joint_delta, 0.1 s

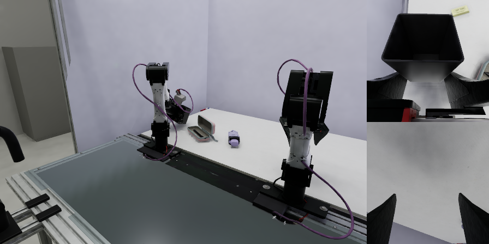R joints 8 59 49 -53 -9 -33, 214 -263 134, 40 21 -89, -66 74 -13, 93. L joints 39 81 22 27 30 30, 301 466 50, 88 8 -46, -1 -98 -19, 75. Camera -708 -440 511, 72 61 -34, 65 -76 0

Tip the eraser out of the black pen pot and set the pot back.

L562567445763638390458
